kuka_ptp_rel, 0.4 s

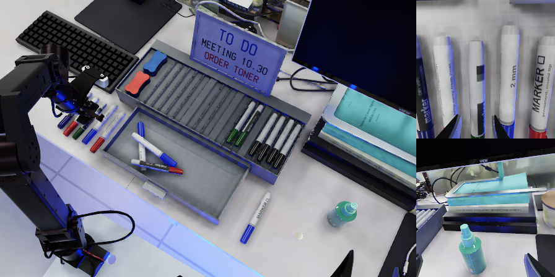R joints 12 1 1 -2 1 10, 241 -256 164, 98 19 -8, 18 -97 -17, 88. L joints 36 97 63 -46 8 39, 281 479 39, 16 -2 -99, -6 -100 1, 26. Camera 25 -26 867, 38 21 -90, 48 -88 0

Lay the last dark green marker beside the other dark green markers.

L: PTP_REL {A1 -0.59, A2 2.35, A3 -1.59, A4 4.09, A5 -0.17, A6 -0.46}
L: GRIP(24.2)
